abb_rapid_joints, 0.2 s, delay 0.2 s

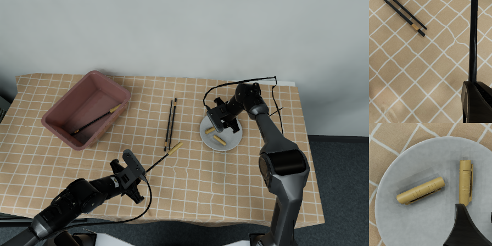R joints 8 127 -102 16 70 -116, 430 -171 57, -3 27 -96, 87 48 11, 31. L joints -38 66 -39 -8 34 17, 208 99 146, 37 -42 -83, -78 -62 -4, 5. Camera 66 -38 874, 41 0 -91, 0 -100 0
T_ROB_R: MoveAbsJ [8.2,126.5,-101.6,16.2,69.9,-115.8], vmax, fine, tool0;
T_ROB_R: g_MoveTo 30.6;
T_ROB_L: MoveAbsJ [-38.2,65.8,-39.0,-8.4,33.6,16.9], vmax, fine, tool0;
T_ROB_L: g_MoveTo 4.8;

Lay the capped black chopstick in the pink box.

T_ROB_R: MoveAbsJ [7.7,128.3,-103.7,16.3,71.8,-116.5], vmax, fine, tool0;
T_ROB_R: g_MoveTo 30.3;
T_ROB_L: MoveAbsJ [-6.0,73.3,-44.9,-31.3,43.7,63.6], vmax, fine, tool0;
T_ROB_L: g_MoveTo 0.0;
